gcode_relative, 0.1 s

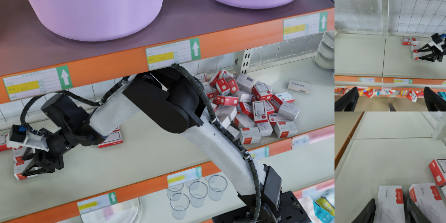R 318 184 31, 3 87 -50, 100 -3 0, 47. L 109 354 239, 85 0 -53, 2 -100 4, 93. Camera -244 3 737, 64 -22 -73, -33 -94 0

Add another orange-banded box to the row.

T1 G91 G1 X1.3 Y-0.8 Z4.4 A0.9 B-0.2 C0.0 S47.3
